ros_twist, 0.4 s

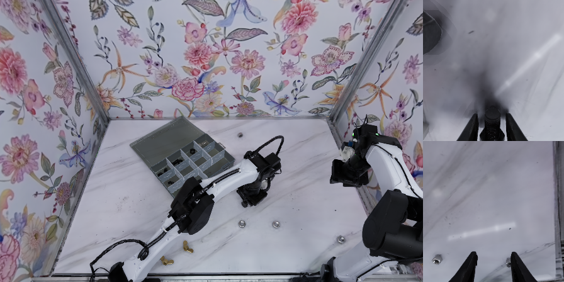R 303 -396 138, 13 0 -99, -26 -97 -3, 40. L 296 -96 16, -1 2 -100, -77 -64 -1, 33. Camera -124 40 870, 64 0 -76, -1 -100 -1

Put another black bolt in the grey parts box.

right_twist: {linear: {x: 0.000, y: 0.000, z: 0.000}, angular: {x: 0.00, y: 0.00, z: 0.00}}
right_gripper: {position: 0.040}
left_twist: {linear: {x: -0.001, y: 0.004, z: -0.007}, angular: {x: 0.01, y: 0.03, z: 0.01}}
left_gripper: {position: 0.033}
